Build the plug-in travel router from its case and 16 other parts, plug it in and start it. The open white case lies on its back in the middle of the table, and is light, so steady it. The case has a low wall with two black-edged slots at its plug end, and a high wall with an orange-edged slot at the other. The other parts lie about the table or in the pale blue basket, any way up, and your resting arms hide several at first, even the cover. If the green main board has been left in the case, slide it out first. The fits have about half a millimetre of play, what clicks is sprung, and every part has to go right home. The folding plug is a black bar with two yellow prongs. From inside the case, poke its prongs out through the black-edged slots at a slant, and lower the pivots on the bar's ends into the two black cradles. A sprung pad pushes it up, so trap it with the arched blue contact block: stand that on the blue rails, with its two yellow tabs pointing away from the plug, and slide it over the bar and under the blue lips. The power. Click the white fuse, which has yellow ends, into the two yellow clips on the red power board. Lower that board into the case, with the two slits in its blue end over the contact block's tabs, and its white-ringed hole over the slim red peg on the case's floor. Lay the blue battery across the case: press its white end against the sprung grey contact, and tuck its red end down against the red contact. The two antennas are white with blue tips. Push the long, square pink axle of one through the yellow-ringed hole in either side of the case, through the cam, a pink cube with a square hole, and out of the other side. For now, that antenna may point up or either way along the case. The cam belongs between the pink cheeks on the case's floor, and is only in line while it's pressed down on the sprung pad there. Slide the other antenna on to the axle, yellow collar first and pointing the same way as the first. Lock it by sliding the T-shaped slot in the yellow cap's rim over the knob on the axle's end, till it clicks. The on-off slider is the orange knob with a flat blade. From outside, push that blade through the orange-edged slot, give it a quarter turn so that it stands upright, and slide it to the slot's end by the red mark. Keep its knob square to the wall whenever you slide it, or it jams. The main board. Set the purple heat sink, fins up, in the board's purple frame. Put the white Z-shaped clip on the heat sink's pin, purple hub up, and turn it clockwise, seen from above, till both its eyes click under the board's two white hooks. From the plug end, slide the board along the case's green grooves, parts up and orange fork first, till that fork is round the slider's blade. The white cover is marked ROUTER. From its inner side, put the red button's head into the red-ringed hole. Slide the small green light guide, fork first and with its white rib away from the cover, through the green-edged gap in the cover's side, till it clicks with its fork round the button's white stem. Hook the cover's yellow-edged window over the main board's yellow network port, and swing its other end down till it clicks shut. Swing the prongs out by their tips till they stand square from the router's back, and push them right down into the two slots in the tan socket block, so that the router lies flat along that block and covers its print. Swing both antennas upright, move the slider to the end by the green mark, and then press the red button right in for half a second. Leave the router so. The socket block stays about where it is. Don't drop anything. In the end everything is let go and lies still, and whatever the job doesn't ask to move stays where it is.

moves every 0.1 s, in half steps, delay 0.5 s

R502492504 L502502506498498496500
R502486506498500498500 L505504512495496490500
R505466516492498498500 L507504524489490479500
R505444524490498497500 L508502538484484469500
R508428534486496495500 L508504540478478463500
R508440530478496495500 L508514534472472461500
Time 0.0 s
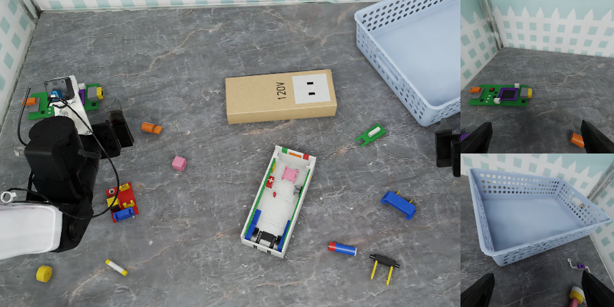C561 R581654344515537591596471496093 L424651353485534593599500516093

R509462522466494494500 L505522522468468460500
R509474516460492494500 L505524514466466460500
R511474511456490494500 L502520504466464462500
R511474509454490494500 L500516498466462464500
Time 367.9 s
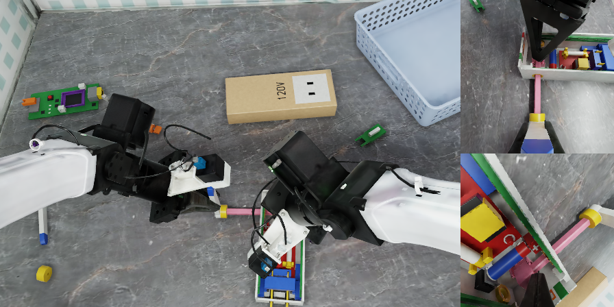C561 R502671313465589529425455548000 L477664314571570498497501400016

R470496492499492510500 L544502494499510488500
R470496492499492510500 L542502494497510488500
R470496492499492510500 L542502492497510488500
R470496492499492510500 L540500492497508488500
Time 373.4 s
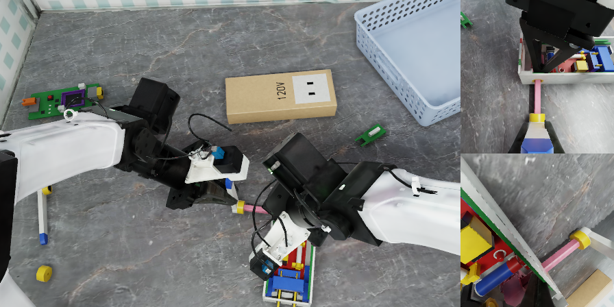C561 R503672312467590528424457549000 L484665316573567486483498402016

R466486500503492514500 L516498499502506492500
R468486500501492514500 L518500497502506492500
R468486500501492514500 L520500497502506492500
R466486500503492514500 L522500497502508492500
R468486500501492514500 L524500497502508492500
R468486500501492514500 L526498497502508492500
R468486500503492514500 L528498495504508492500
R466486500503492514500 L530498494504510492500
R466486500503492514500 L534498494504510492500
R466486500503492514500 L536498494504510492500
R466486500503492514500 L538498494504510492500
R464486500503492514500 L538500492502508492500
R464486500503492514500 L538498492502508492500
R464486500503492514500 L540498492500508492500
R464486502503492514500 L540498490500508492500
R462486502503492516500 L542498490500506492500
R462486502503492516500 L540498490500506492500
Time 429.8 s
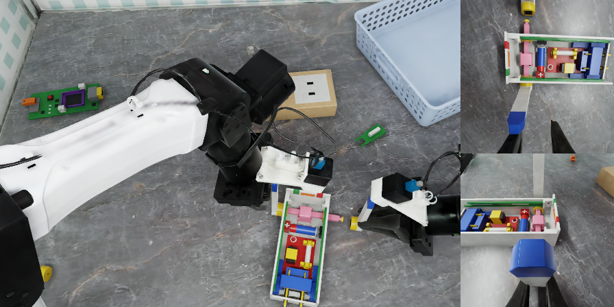C561 R534670308414549515517500598017 L496653311523597493483496401030

L511508515504504494500
L509506512504502496500
L506504508
L504504502
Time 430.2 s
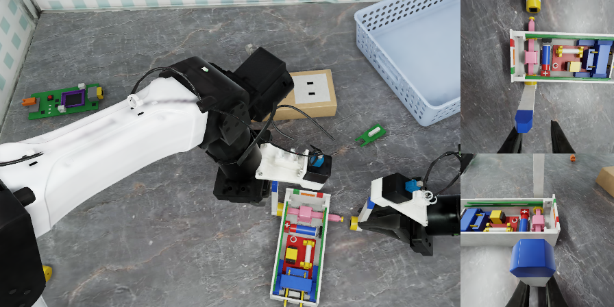C561 R534670308414549515517500598017 L496654312523597494483498401030

L502504498
L500504496
L498502496
L498502496
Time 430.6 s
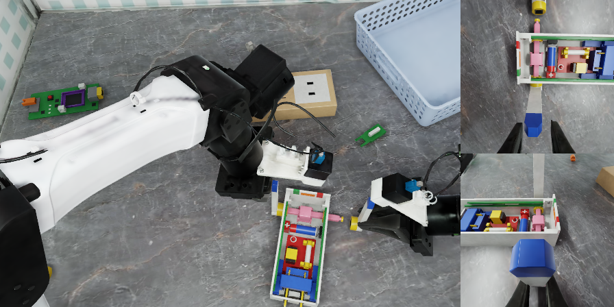C561 R534670308414549515517500598017 L497654314524597496482500402030

L498502496
L498502496
L498502496
L498502496
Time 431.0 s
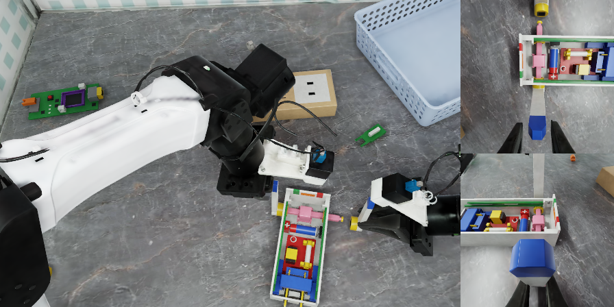C561 R534670308414549515517500598017 L497654315525597496482501402030

L498502496
L504502494498502500500
L510504491
L512506491496504500500
L512508493
L514516495
L518518497
L518522497
L516520495
L514518497
L514516497
L514518497
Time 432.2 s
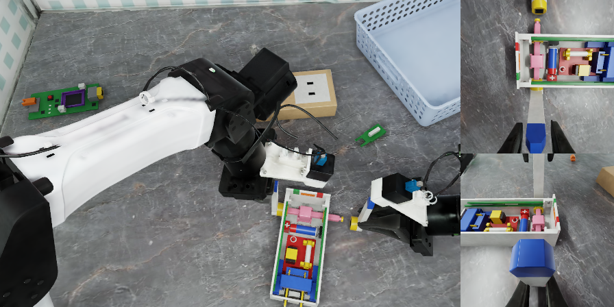C561 R534670308414549515517500598017 L498657315524597494482499402030

L512520497
L514518497
L512512497
L510506497
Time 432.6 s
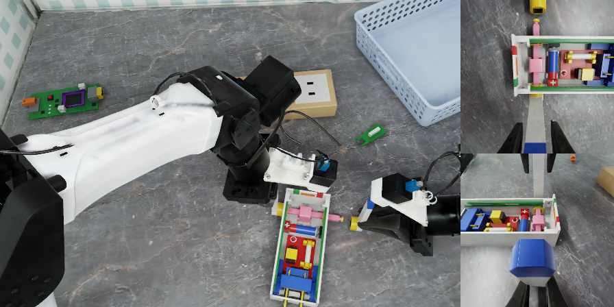C561 R534670308414549515517500598017 L499660314524597494481499402030

L508502498
L508502498
L508502498
L508502496
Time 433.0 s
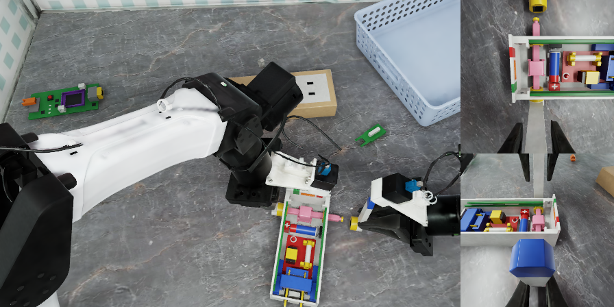C561 R534670308414549515517500598017 L499663314524597494480499402030

L506502498
hold
hold
hold
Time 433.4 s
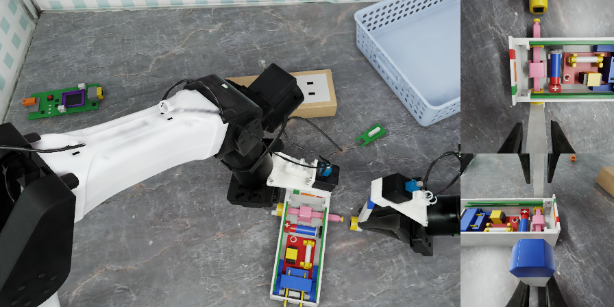C561 R534670308414549515517500598017 L500663314524597495480499402030

L500498500500500500491
L500498500500500500491
L500498500500500500483
L500498500500500500485
